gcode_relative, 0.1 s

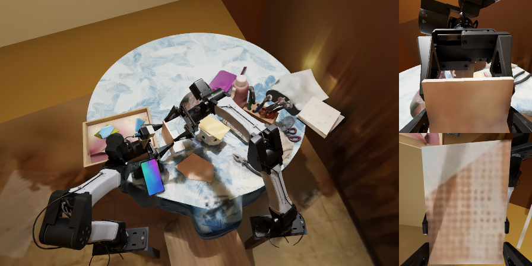R 328 76 251, -39 89 -25, -88 -44 -20, 84. L 322 99 227, 43 -90 -3, -89 -41 -20, 86. Camera -139 -7 942, 54 -3 -84, -9 -100 -2

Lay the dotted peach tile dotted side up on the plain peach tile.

T1 G91 G1 X0.4 Y0.1 Z0.0 A0.0 B0.0 C0.0 S43.7
T2 G91 G1 X0.0 Y0.0 Z0.0 A0.0 B0.0 C0.0 S94.6
